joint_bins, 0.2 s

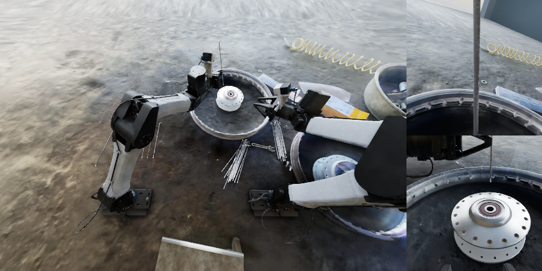R joints -16 98 45 21 -64 -28, 408 -266 143, 61 76 -23, 78 -63 -2, 39. L joints -34 142 104 36 5 -18, 573 -95 173, 77 -63 -3, -60 -74 31, 2. Camera 50 -9 562, 41 0 -91, 1 -100 0

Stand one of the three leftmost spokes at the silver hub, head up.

128 128 128 128 128 128 109 128 129 128 129 128 128 0
